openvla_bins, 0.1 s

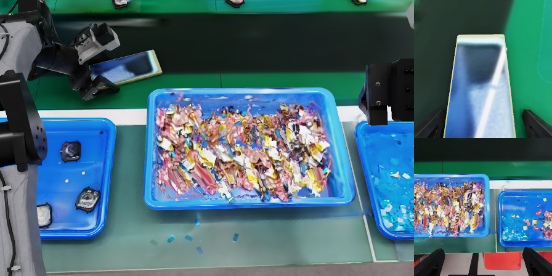R 247 -50 490, -2 0 100, 100 -2 2, 92. L -225 -150 887, 66 12 75, 34 84 -43, 92. Camera 715, 3 -48 -88

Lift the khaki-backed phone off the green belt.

128 128 128 128 128 128 255 128 128 128 128 128 128 255
